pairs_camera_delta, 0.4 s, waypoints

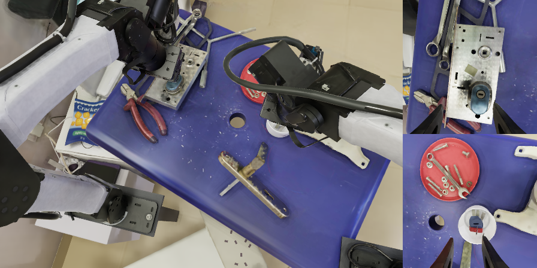R 169 -52 590, 10 -8 99, 95 31 -7, 32. L -83 -149 638, 16 2 99, 94 30 -16, 57. Camera 663, -10 -31 -95

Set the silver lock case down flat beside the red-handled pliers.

R: position x=-25 y=-37 z=-26 rotation rx=+5.3 ry=-8.0 rz=-11.1 grip=-11 | L: position x=+13 y=+8 z=-1 rotation rx=-1.1 ry=+2.6 rz=+1.4 grip=+1
